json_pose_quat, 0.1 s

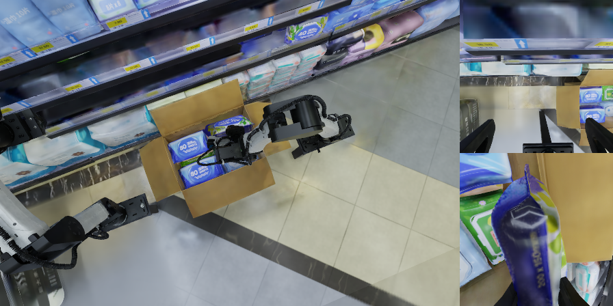R 164 -87 223, 70 2 -71, 70 -19 69, 35. L 270 445 602, 45 -2 -89, -1 -100 2, 94. Camera -93 17 1251, 16 -6 -98, -36 -93 0
{"right": {"position": [0.164, -0.087, 0.223], "rotation": [0.235, 0.710, 0.593, 0.297], "gripper": 0.035}, "left": {"position": [0.270, 0.445, 0.602], "rotation": [0.009, 0.973, -0.002, 0.229], "gripper": 0.094}}

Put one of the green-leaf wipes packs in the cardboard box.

{"right": {"position": [0.177, -0.096, 0.180], "rotation": [0.250, 0.701, 0.594, 0.306], "gripper": 0.024}}
